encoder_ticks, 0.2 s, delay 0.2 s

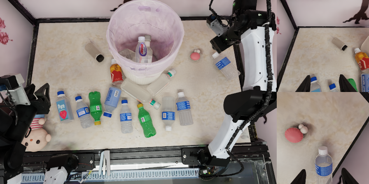R joints -4 134 137 -76 7 -40, 507 -389 146, 27 -15 -95, 49 -83 27, 57. L joints 8 49 53 -34 7 4, 293 323 269, 87 0 -49, 0 -100 0, 45. Camera 155 -2 759, 22 -1 -98, -4 -100 1
2004,3576,3612,1181,2129,1594,57,2139,2607,2649,1664,2129,2092,45

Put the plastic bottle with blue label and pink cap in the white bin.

1969,3637,3630,1143,2140,1565,57,2139,2607,2649,1664,2129,2092,45
